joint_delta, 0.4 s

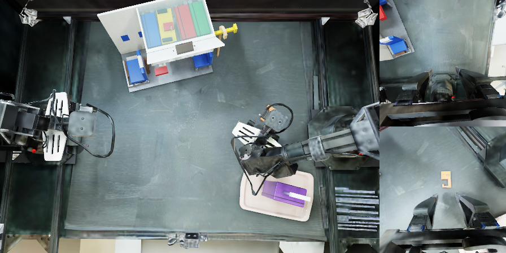R joints 15 13 32 -28 78 152, 28 -215 39, 57 -34 -75, -53 -85 -1, 45. L joints -10 -42 40 3 75 -11, -16 278 204, 0 -30 -95, -100 0 0, 62. Camera -112 0 867, 17 1 -99, 1 -100 -1

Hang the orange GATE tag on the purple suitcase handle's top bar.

R483515528482461511501 L500500500500500500501
